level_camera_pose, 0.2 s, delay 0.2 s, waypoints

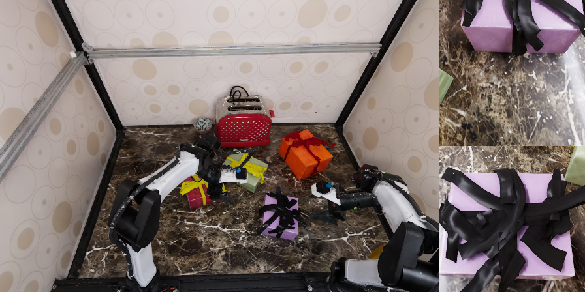R 320 732 346, -73 67 14, 20 0 98, 71. L 44 734 404, 64 75 -14, -18 -2 -98, 77. Camera 877, 0 77 64, 100 0 0
R580683337427567514520500598071 L511683351564575486482498402077

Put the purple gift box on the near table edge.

R580685335427567514519501598070 L534685344572567483478498402070
